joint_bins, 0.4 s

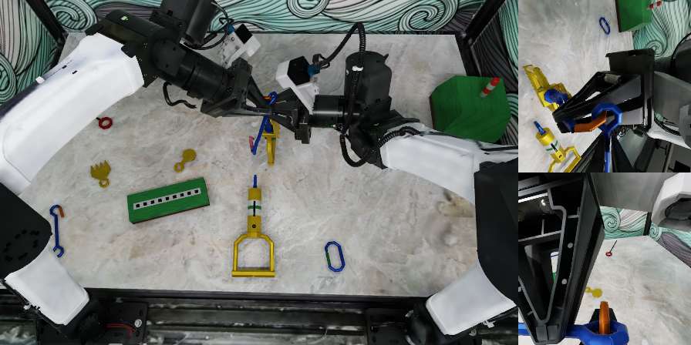R joints 22 101 56 26 -57 -16, 363 -10 196, 16 97 -18, 99 -16 -2, 6. L joints -29 108 100 -53 43 -27, 336 -8 230, -2 -77 -64, -24 -61 75, 6. Camera -2 -18 698, 42 3 -91, 2 -100 -2

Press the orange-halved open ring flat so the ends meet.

128 128 128 128 128 128 0 128 128 128 128 128 128 0
